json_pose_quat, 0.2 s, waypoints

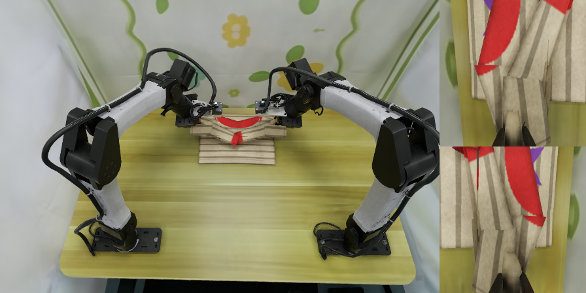R 359 -131 113, 24 32 -92, 97 0 25, 12. L 364 130 111, 23 -33 -92, -97 3 -25, 12. Camera -165 33 837, 51 3 -86, 2 -100 -2
{"right": {"position": [0.359, -0.131, 0.113], "rotation": [0.025, -0.677, -0.708, -0.201], "gripper": 0.012}, "left": {"position": [0.364, 0.130, 0.111], "rotation": [0.029, 0.664, -0.719, 0.203], "gripper": 0.012}}

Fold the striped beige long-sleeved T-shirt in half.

{"right": {"position": [0.347, -0.124, 0.100], "rotation": [-0.004, -0.663, -0.709, -0.241], "gripper": 0.000}, "left": {"position": [0.349, 0.124, 0.098], "rotation": [0.003, 0.652, -0.720, 0.240], "gripper": 0.000}}
